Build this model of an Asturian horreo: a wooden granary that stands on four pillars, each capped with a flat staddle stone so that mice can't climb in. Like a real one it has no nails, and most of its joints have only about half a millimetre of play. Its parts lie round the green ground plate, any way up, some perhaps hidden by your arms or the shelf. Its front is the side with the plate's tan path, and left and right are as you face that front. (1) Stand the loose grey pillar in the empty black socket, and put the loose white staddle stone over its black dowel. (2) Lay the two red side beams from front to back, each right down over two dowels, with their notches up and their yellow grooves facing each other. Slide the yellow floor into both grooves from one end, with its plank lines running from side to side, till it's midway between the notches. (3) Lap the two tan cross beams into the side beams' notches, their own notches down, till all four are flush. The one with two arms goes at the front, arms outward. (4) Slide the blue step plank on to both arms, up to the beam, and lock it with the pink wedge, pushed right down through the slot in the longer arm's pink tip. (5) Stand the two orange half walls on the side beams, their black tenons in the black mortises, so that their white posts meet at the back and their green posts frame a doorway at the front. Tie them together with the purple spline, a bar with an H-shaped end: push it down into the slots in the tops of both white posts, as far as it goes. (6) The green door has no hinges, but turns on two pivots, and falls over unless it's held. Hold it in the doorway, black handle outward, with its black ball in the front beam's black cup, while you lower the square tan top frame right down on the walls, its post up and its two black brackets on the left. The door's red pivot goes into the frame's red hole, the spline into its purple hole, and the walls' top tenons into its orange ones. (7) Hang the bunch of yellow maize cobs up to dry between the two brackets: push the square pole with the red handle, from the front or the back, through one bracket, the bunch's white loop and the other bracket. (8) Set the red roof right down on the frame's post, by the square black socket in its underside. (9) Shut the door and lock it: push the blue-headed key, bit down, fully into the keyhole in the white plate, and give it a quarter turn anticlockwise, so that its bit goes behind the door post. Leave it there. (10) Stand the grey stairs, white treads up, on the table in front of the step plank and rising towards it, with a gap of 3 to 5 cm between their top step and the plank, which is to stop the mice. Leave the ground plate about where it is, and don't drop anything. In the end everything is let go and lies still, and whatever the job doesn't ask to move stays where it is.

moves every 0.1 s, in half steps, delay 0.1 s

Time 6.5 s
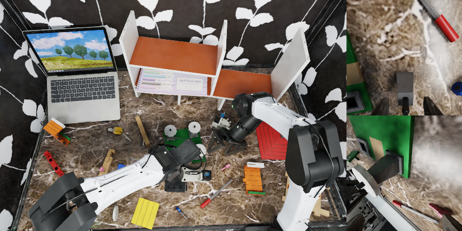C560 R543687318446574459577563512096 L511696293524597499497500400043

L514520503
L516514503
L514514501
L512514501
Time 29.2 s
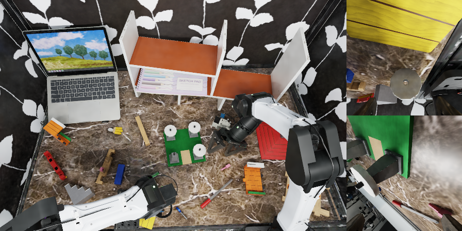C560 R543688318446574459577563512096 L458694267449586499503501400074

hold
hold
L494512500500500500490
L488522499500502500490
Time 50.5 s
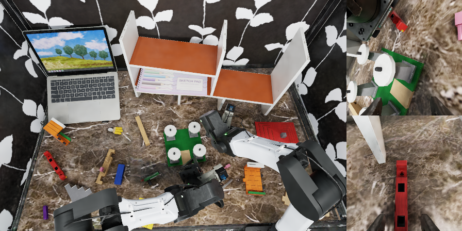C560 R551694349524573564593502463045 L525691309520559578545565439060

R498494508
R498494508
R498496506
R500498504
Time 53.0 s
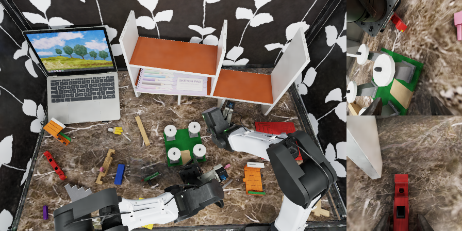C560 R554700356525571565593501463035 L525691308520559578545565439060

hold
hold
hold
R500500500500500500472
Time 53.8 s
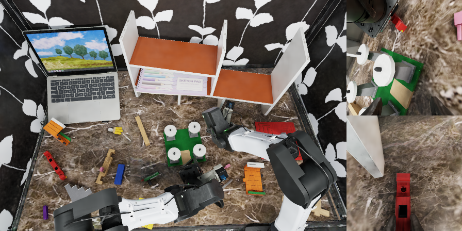C560 R553700356524572565593502464018 L525691308520559578545565439060

R500500500500500500490
R500500498
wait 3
R504492492496500498490 L497498482498494504500
R507484486494500496490 L496496464498490506500
R509466482490498493490 L507486452500492504500
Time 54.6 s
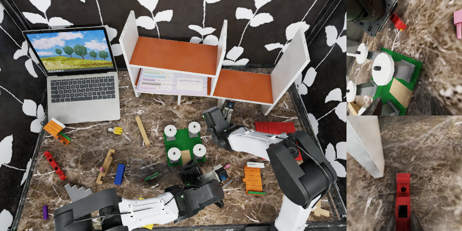C560 R553700356524572565593501464018 L524692306519561577543565438060

R511450479487496489490 L519472451502494500500
R511440453479484481490 L524466463504496496500
R508436432473472475490 L526462471504498494500
R474432417475456477490 L517468487504496494500
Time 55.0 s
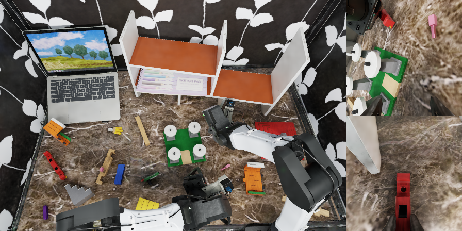C560 R555695352527575560594492468018 L528690298520561576542565437060

R439436407479444483490 L508474496504496494500
R402438417490442497490 L502478502504494496500
R390440430500446508490 L502478504504494496500
R399446448505458514490 L502478504504494496500
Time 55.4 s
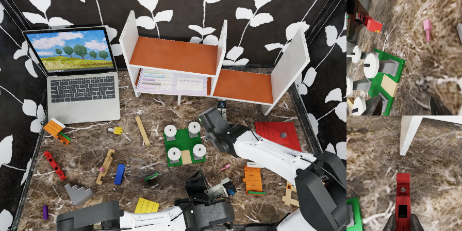C560 R542684342512577563599489495018 L529690297520562576542565436060

R408448459509464519490 L504476504504496494500
R422450468511472519490 L506478504504496494500
R429448474513476521490 L504482502
R439454479513480519490 L504486500
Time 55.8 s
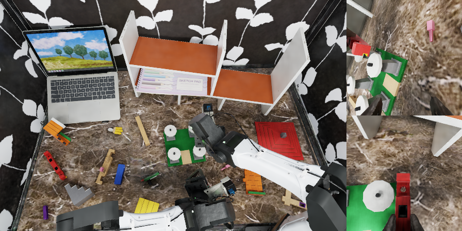C560 R529678337496575566599496510018 L529688298519560577544565438060

R447462483511484519490 L502490500
R463482486509488515490
R479500489507492510490
R491512487504496504490
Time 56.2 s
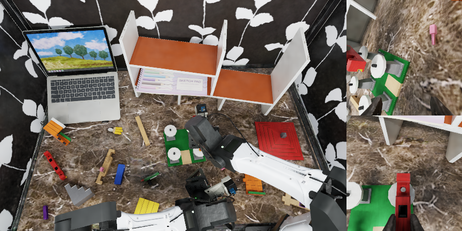C560 R524677336488572568599501516018 L529686298520559578545565439060

R497516486502496502490
R495508488
R495506488
R493500490
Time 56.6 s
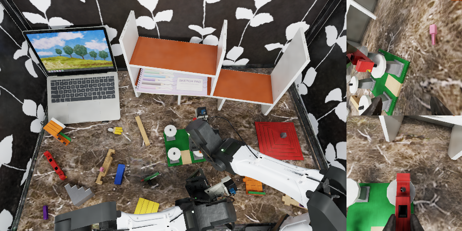C560 R524679335488572568599501516018 L529686298520559578545565439060

R490498491
R492498492
R496494496
R500494498
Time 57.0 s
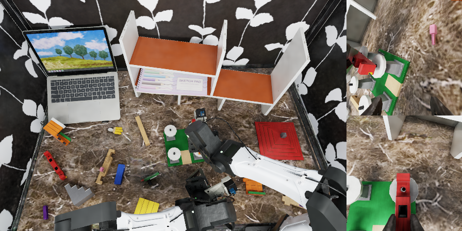C560 R523679334487572568598502517018 L529686298520559578545565439060

R500494498
R500494498
R500492500
R500494500
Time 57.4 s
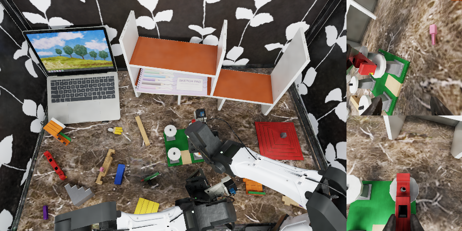C560 R523679334487572568598502517018 L529686298520559578545565439060

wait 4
R502504502498502498490
R506508506
R506508506
R504508506
R504508506
R504508506
R506508506
R504508506
R504508504
R502508502
R502508502
R500506502
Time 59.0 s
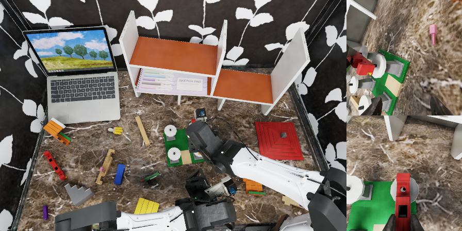C560 R523679334486572569598502518018 L529686298520559578545565439060

R500504502
hold
R500496504
R500496504
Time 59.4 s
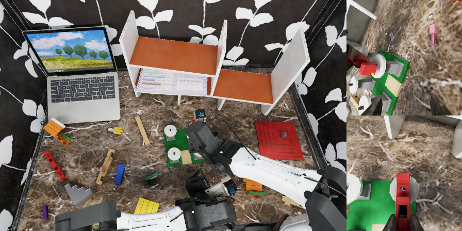C560 R523680335487572568598501517018 L529686298520560578545565439060

R500496504
R500496502
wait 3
R500502500502500498490
R500504500
R502506500
R502506500
R500506500
R500508500
R502512500
R502512500
R502512500
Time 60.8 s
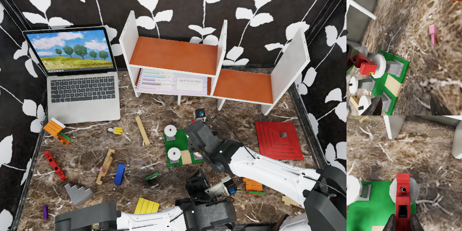C560 R523680335487572568598501518018 L529686298520560578545565439060

R502512498
R504512498
R504512496
R506512496
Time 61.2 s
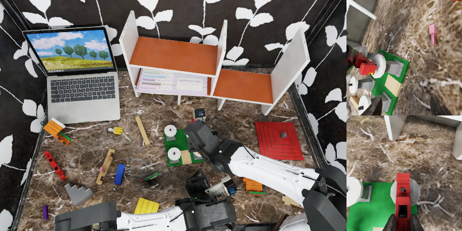C560 R523680335487572569598502518018 L529686298520560578545565439060

R506512496
R506512496
R506512494
R506512494
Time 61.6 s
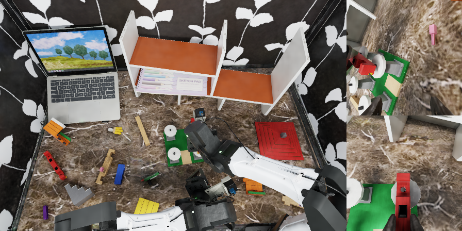C560 R522680336486570570598502517018 L529686298520560578545565439060

R508514492
R508514492
R508514492496500496490
R508514492496500496490
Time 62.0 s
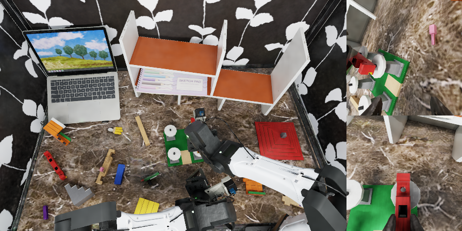C560 R522680336486570570598502517018 L529686298520560578545565439060

R506506492496500496490
R504498492496500496490
R506492492496500496490
R506486492496500496490
R506486492496500494490
R506486492496500496490
R506486494
R504486494
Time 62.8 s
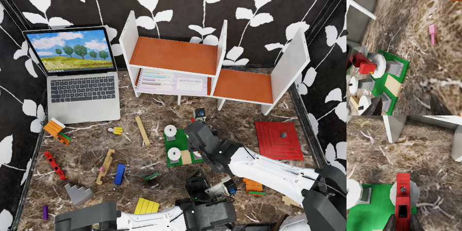C560 R523680336487570570599502517018 L529686298520560578545565439060

R504486494
R504486494
R504486496
R500482500
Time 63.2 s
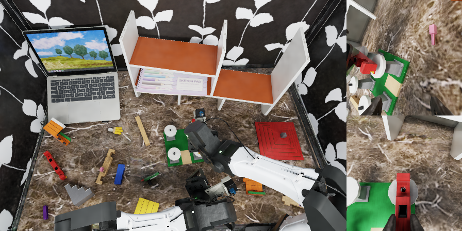C560 R524681335488572568599500517018 L529686298520560578545565439060

R498480502
R496482504
R494486506
R492488508
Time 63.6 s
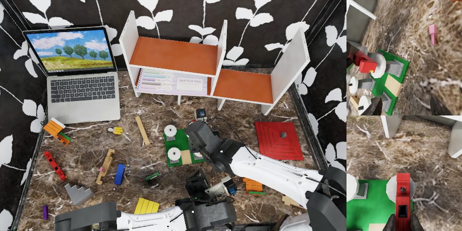C560 R524679334489573568599499517018 L529686298520560578545565439060

R492490508
R492490506
R494492506
R494494506
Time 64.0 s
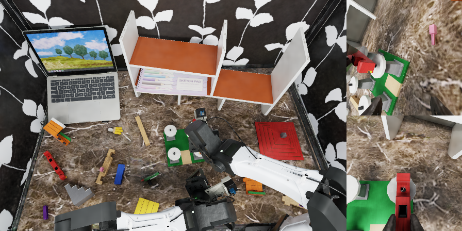C560 R524679335489572568599500517018 L529686298520560578545565439060

R496496504
hold
hold
hold
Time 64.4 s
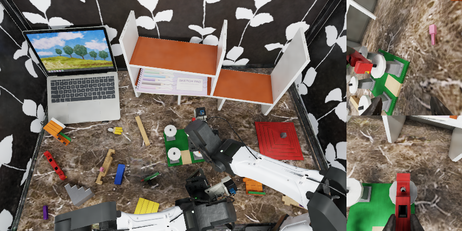C560 R523678335487571569599501517018 L529686298520560578545565439060

hold
R500508498
R500512496
R502512496
R502514494
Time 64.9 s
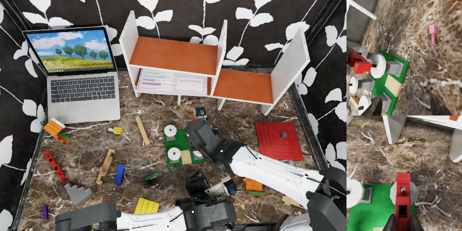C560 R523678336487570570599502517018 L529686298520560578545565439060

R504516494
R504518492
R504518492496500496490
R506518492496500496490
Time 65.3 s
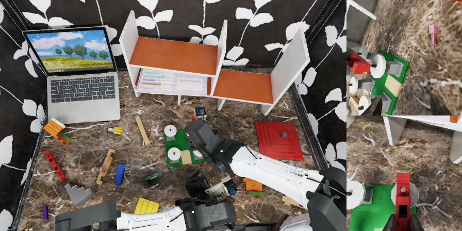C560 R523677336486570570599502517018 L529686298520560578545565439060

R506518492496500496490
R506518492496500496490
R504514494
R502508496
R500506498
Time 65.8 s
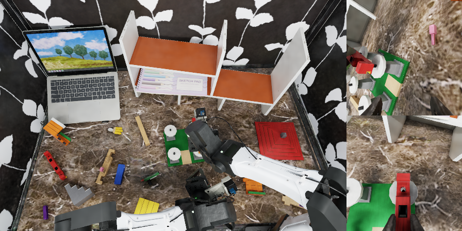C560 R523679335487571570598501517018 L529686298520560578545565439060

R500506498
R500506498
R500506498
R502506498
R502506498
R502506498
R502506498
R502506498
R502504498
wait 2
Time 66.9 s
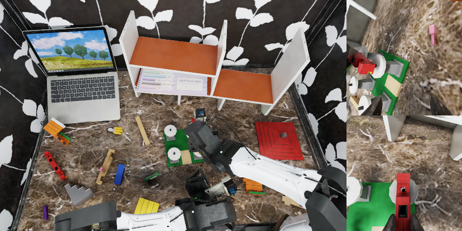C560 R524680335488571569599500517018 L529686298520560578545565439060

hold
hold
R500500502
R500502502
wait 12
R498500502
R498500504
hold
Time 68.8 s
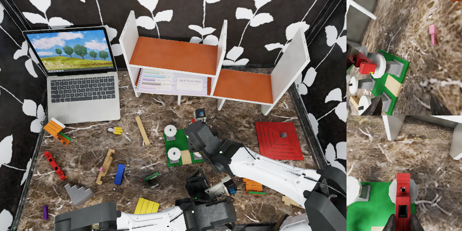C560 R523680335488571569599500517018 L529686298520560578545565439060

hold
R500496502
R500496502
R500496502
R500496502
R498496502
R498496500
R498496500
R498496502
R500496502
R498496502
R498496500
R498498500
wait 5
R498500502
R500502500
R500502500
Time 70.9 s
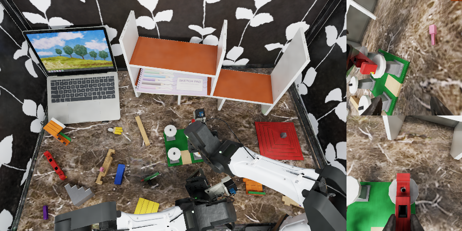C560 R523680335488571569599500517018 L529686298520560578545565439060

R500502500
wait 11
R500504498
R502506498
R502506498
R502506498
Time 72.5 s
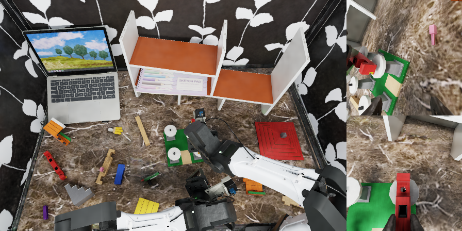C560 R523680335487571569599501517018 L529686298520560578545565439060

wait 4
R502502500
R502506500
R502508500
R500508498
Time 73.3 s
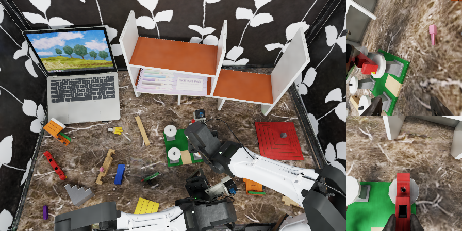C560 R523681335488571569599501517018 L529686298520560578545565439060

R498506500
R498504500
hold
hold
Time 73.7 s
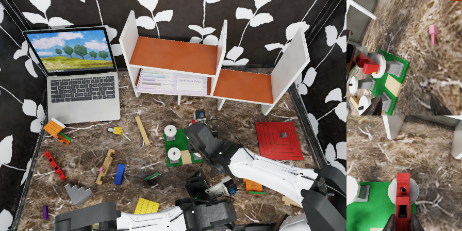C560 R523681335488571569599500517018 L529686298520560578545565439060

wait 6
R498500498500500498490
hold
R500504498
R502506498
R502506498
R502504498
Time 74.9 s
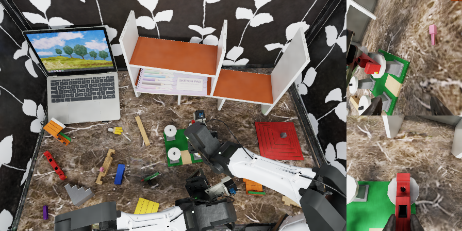C560 R523682335488571569599500517018 L529686298520560578545565439060

R502504498
R502504498
R502504498
R502504498
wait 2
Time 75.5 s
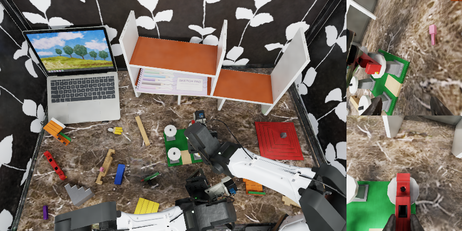C560 R523682335488571569599500517018 L529686298520560578545565439060

hold
hold
R502502498
R502504498
R502502498
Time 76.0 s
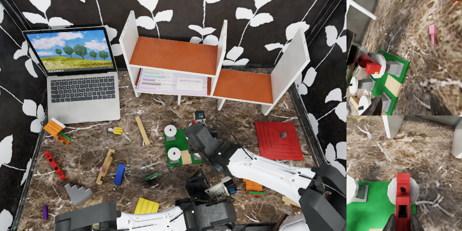C560 R523682335488571570599500517018 L529686298520560578545565439060

R502502498500500498514
R500502500500500500514
R500500500500500500512
R498494504
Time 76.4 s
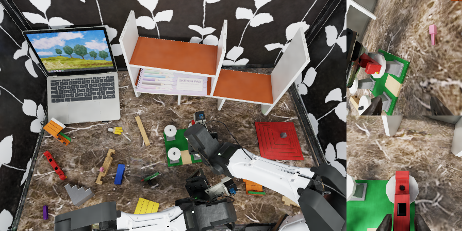C560 R524684335489572569599499517030 L529686298520560578545565439060

R496490504
R496490504
R498490504
R496490504
R496490504
R498490504
R498490504
R498492504
R498492504
R498492504
R498492504
R498492502
R498494502
R498494502
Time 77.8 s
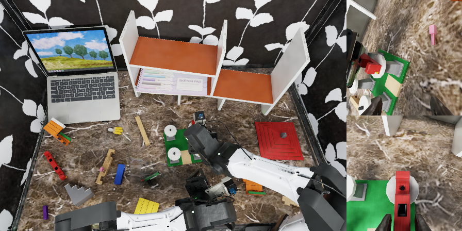C560 R524683335489571569599499517031 L529686298520560578545565439060

R498494502
R500496500
hold
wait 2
L484508495498500506484
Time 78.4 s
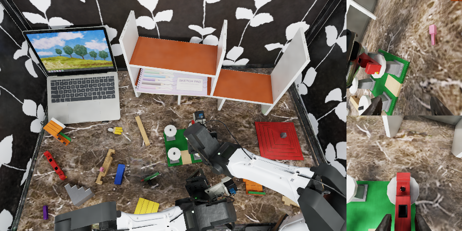C560 R523683335488571569599499517031 L529686298520560578545565439060

L468516492493498512484
L447522489489496517489
L427526486485496521500
R502504498 L403528483479492525500
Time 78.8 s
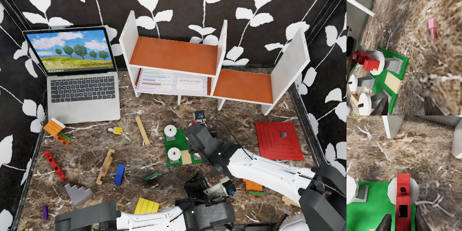C560 R523682335488571570599500517031 L525689297516563576541566437045

R502504498 L385526484475488525500
L364522489471480524500
R502504498 L348522488469474526500
L346512494467466518500
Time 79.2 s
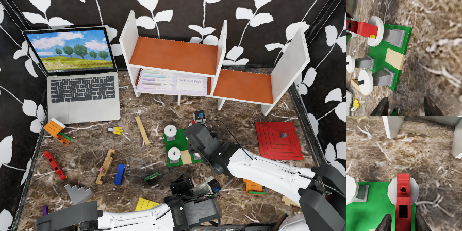C560 R523682335488571570599500517031 L509690296504572570539563433045

L348506498465460512500
L359488512468452498500
L370476525471448488500
L390462540479446479500
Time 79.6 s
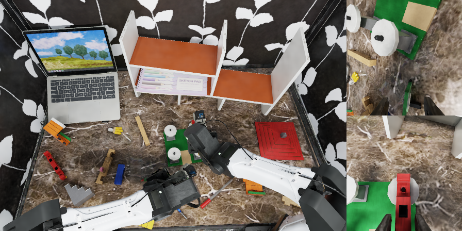C560 R523682335488571570599500517031 L489687301490580559556554437045

L407452551488446471500
R507498488498502496500 L425438560496448466500
R513492477494502494500 L436426569504452462500
R514478465496500492500 L430428566506454462500
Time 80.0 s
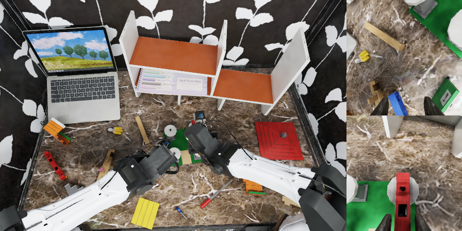C560 R524682334489571569599499517031 L474677313487582555580541457045

R514466457499498490500 L423434562506454466500
R499454452509478478500 L411448551504454470500
R485452451518460465500 L403458545504454472500
R471460444527438449500 L394472532501456474500
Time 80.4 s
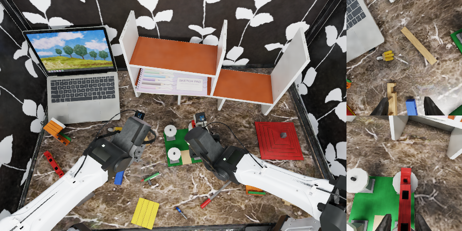C560 R522673328485568572597494525031 L459668325484582556594530483045

R461470440534424436500 L388478526499456474500
R464490434536422432500 L387488514497456476500
R464502434536422434500 L387496508497456476500
R475524439529432441500 L388510494495458478500
